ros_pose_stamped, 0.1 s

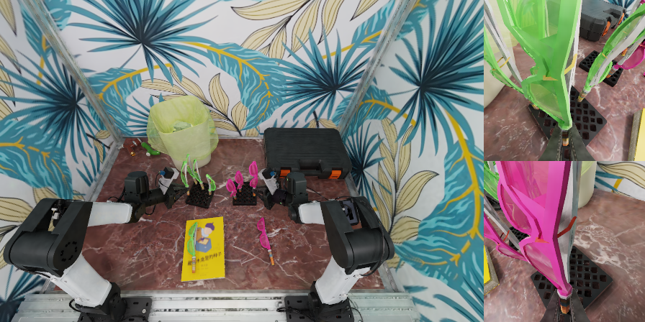R 382 -131 79, 50 77 -40, 79 -60 -16, 10. L 387 147 82, 51 -76 -40, -79 -60 15, 9. Camera -33 -62 793, 62 -2 -79, -1 -100 1
right_pose: {position: {x: 0.3822, y: -0.1313, z: 0.0795}, orientation: {x: -0.768, y: -0.333, z: -0.457, w: 0.301}}
right_gripper: {position: 0.0096}
left_pose: {position: {x: 0.3867, y: 0.1474, z: 0.0819}, orientation: {x: 0.766, y: -0.333, z: 0.463, w: 0.296}}
left_gripper: {position: 0.0093}

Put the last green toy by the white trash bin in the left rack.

right_pose: {position: {x: 0.3794, y: -0.1334, z: 0.0595}, orientation: {x: -0.774, y: -0.335, z: -0.443, w: 0.304}}
right_gripper: {position: 0.0000}
left_pose: {position: {x: 0.3864, y: 0.1474, z: 0.0627}, orientation: {x: 0.772, y: -0.330, z: 0.455, w: 0.297}}
left_gripper: {position: 0.0000}
